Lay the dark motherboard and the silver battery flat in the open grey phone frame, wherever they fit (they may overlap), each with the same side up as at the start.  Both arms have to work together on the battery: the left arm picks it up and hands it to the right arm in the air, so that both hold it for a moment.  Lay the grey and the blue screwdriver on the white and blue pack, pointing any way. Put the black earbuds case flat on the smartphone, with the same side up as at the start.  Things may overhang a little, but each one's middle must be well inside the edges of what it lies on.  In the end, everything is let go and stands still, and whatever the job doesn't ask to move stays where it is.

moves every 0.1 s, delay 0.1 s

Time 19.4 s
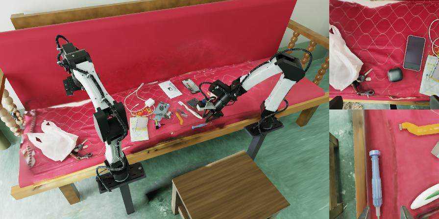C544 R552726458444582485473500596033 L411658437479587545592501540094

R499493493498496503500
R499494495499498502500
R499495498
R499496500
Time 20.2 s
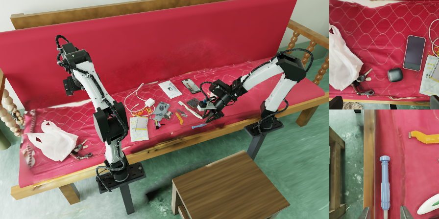C544 R552724456443580480468501595033 L411658437479587545592501540094

hold
R497504500500500500491
R493507499500500500491
R493513499500500500495
R494518499
R496519500
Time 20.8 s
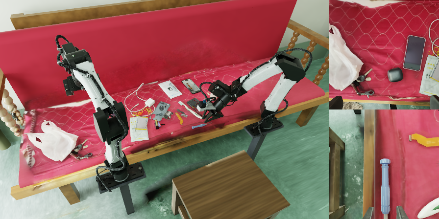C544 R551725455442579480468500595024 L411658437479587545592501540094

R497517500
R496515501
R497515501
R498513501
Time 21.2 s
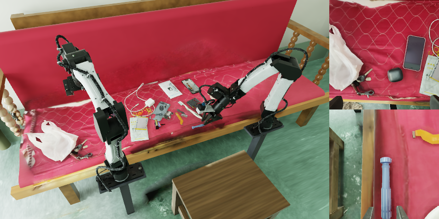C544 R550729455442579480467500594024 L411658437479587545592501540094

R499513501
R498514501
R499513501
R500511501
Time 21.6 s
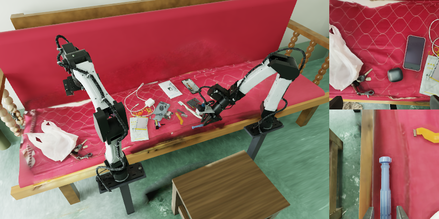C544 R550731455442579480467500594024 L411658437479587545592501540094

R499508501
R499507501
R500508501
R500508500
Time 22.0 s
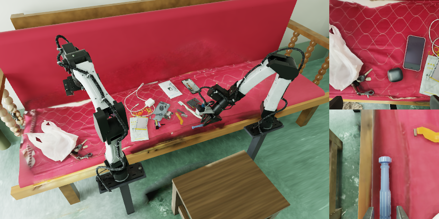C544 R550731455442579480467500594024 L411658437479587545592501540094

R501507500
R500504501
hold
hold
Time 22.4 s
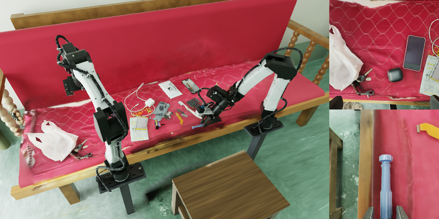C544 R550733455443579479467501594024 L411658437479587545592501540094

R500500501501501499483
R500500501501501499483
R500500501501501499492
hold
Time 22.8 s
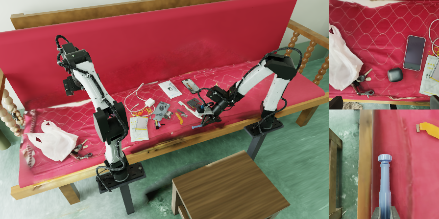C544 R550733455443580480468501595010 L411658437479587545592501540094

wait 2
R501492501
R500485500
R500475500
R500465500
R497461500
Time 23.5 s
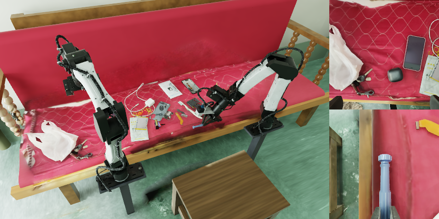C544 R551731455445581481469501595011 L411658437479587545592501540094

R497463500
R499476499
R501485499
R500489499
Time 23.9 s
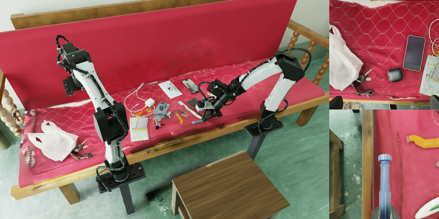C544 R550723456444581481469500595011 L411658437479587545592501540094

R498488499499499503500
R496486499499499504500
R495486500499499504500
R495487500499499504500
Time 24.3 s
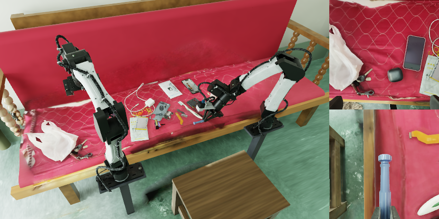C544 R551723455446582481469501595011 L411658437479587545592501540094

R495491499499499503500
R498495498
R499498498
hold
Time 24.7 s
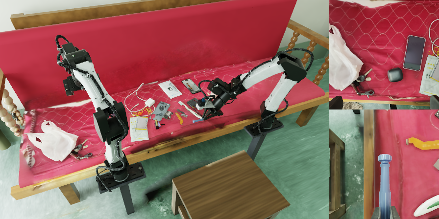C544 R550721455444580481468500595011 L411658437479587545592501540094

hold
hold
hold
hold
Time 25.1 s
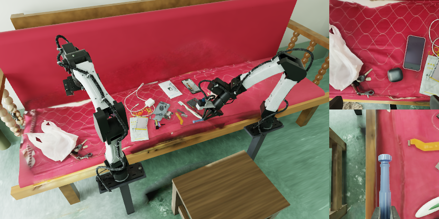C544 R550721455444580480468501595011 L411658437479587545592501540094

hold
R496495507501506500495
R493490513501513500505
R486488525501519500500
R482490535501524500500
R480495542501526498500
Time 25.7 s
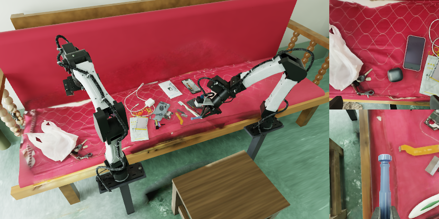C544 R546716458440578484476501597011 L411658437479587545592501540094

R481502546501527497500
R481508547500526495500
R482510546500525495500
R481509547501524496500
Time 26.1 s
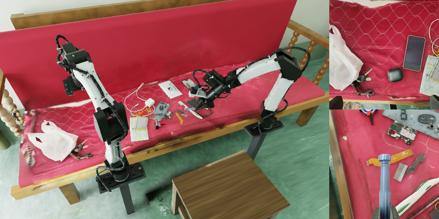C544 R539713469437578497497501600011 L411658437479587545592501540094

R481510546501524496500
R482511546501524496500
R482512547501524496500
R483513547501524496500
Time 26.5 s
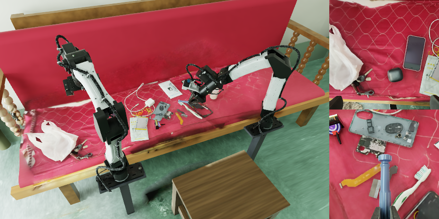C544 R531712481438578509516502599011 L411658437479587545592501540094

R484514547500524496500
R485515547500523496500
R486517547500524496500
R486518547501524495500
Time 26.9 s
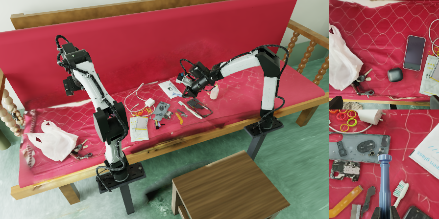C544 R523711494440578520535503594011 L411658437479587545592501540094

R486520547501524495500
R487521547500524495500
R489523547500525495500
R490524547500525494500
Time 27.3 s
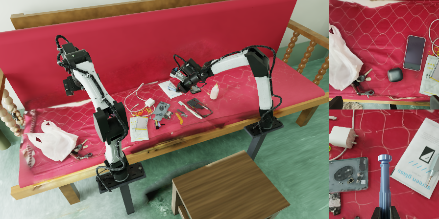C544 R515712506444577530551504586011 L411658437479587545592501540094

R490526546500525494500
R491529545500526494500
R493532544500527494500
R502531532500521493500
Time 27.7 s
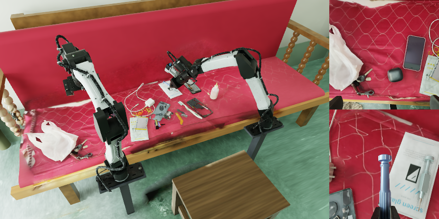C544 R506713519451577540567505574011 L411658437479587545592501540094

R505534529500521493500
R506535527500520492500
R502534529501520493500
R507533523501517493500
